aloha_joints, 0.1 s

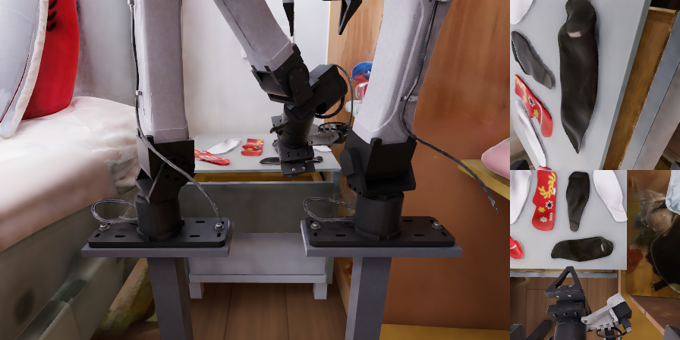R joints 16 77 99 -84 8 14, 276 -102 635, 47 0 -88, 1 -100 0, 92. L joints -56 93 40 -7 -38 35, 276 -53 371, 73 3 -68, -67 -15 -73, 92. Camera -409 -1 594, 93 4 -35, 3 -100 -3
[-0.975, 1.626, 0.702, -0.126, -0.667, 0.603, 1.00, 0.281, 1.346, 1.721, -1.461, 0.141, 0.241, 1.00]

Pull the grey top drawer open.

[-0.948, 1.678, 0.689, 0.017, -0.695, 0.729, 1.00, 0.281, 1.346, 1.721, -1.461, 0.141, 0.241, 1.00]
